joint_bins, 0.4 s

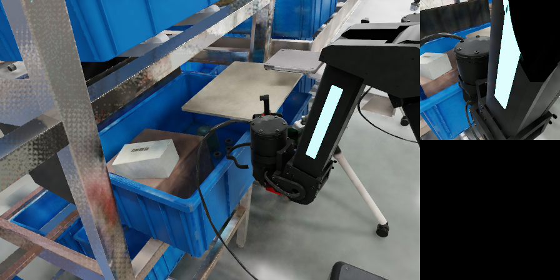R joints 21 79 9 60 12 94, 337 -157 266, 98 14 -15, 15 1 99, 12. L joints -8 130 44 77 60 88, 400 41 193, 37 -93 -6, 16 0 99, 7. Camera 210 635 610, 38 -68 -62, -87 -49 0

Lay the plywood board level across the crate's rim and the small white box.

128 128 128 128 128 128 0 128 128 129 128 129 127 0
